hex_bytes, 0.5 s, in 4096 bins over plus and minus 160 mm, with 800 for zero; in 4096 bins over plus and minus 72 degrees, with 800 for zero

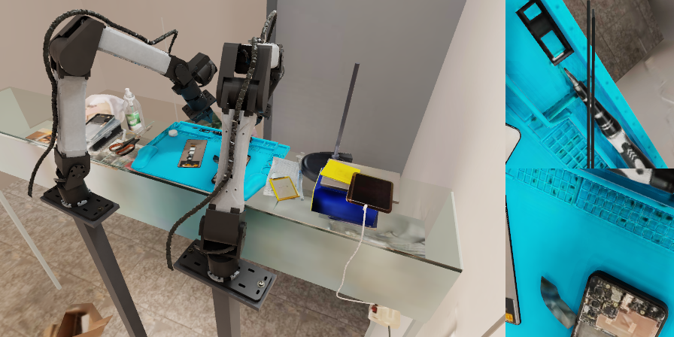R -24 477 851, -39 91 15, 92 40 -4, 23. L -144 504 939, 26 87 42, 76 -46 47, 2. Camera 591, 0 60 80, 100 -1 0

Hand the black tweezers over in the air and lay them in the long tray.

697A178546A07376A2BEC8CD88F9667F19D25EBFFF
